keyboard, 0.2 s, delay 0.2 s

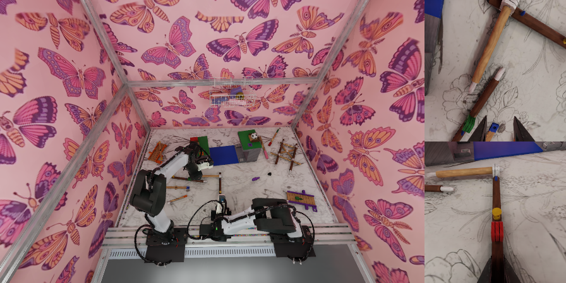R 35 869 272, 1 49 87, 100 4 -3, 12. L -88 804 400, 24 97 -1, 39 -11 -91, 27. Camera 886, -1 77 64, 100 1 0

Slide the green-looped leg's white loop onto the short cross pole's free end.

R> x12 L> a15 r1 s5 k2 q14 j1
